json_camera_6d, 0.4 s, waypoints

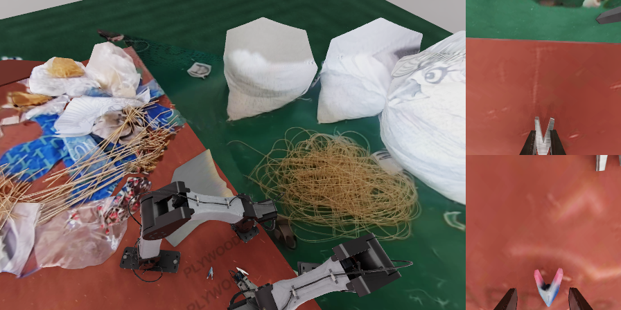R 82 488 783, -2 56 83, 76 -53 38, 45. L 38 283 911, 1 50 87, 58 70 -41, 13. Camera 940, 2 -56 -83
{"right": {"position": [0.082, 0.488, 0.783], "rotation": [-0.652, -0.638, 0.410, 0.757, -0.531, 0.380], "gripper": 0.045}, "left": {"position": [0.038, 0.283, 0.911], "rotation": [0.813, -0.510, 0.282, 0.583, 0.702, -0.410], "gripper": 0.013}}

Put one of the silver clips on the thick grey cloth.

{"right": {"position": [0.082, 0.489, 0.790], "rotation": [-0.652, -0.633, 0.418, 0.758, -0.539, 0.366], "gripper": 0.044}, "left": {"position": [-0.039, 0.197, 0.869], "rotation": [0.752, -0.588, 0.296, 0.656, 0.628, -0.419], "gripper": 0.000}}
